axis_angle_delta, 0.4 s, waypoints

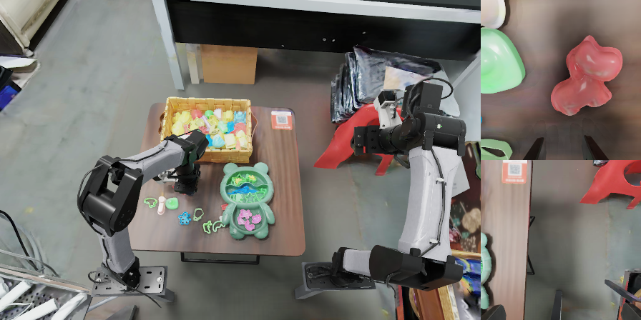R 280 -355 314, 48 0 -88, -2 -100 -1, 92. L 283 146 30, -5 -1 -100, 99 -14 -5, 30. Camera -120 9 933, 49 -3 -87, -3 -100 2

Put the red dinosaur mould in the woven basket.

right position: 0.0 0.0 0.0; gripper: 9.2
left position: 0.9 -0.2 -1.4; rotation: 0.15 -0.76 0.63 3.5; gripper: 3.0
